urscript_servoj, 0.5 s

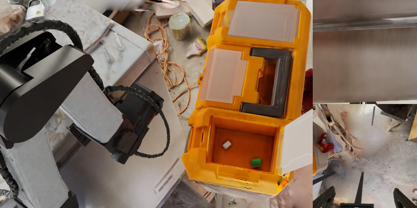R joints -13 77 98 -84 -6 -11, 276 -355 314, 47 -1 -88, -1 -100 0, 93. L joints -12 107 20 9 -76 104, 224 429 24, 25 94 -25, -96 27 4, 6. Camera 5 13 713, 35 31 -88, 40 -90 -16
servoj([-0.2261, 1.3416, 1.7145, -1.4579, -0.0981, -0.1884]) # right
rq_move(1) # right
servoj([-0.2096, 1.8611, 0.3506, 0.1488, -1.3178, 1.8215]) # left
rq_move(239) # left

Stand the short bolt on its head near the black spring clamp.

rq_move(0) # right
servoj([-0.2100, 1.8689, 0.3382, 0.2037, -1.3091, 1.8512]) # left
rq_move(190) # left
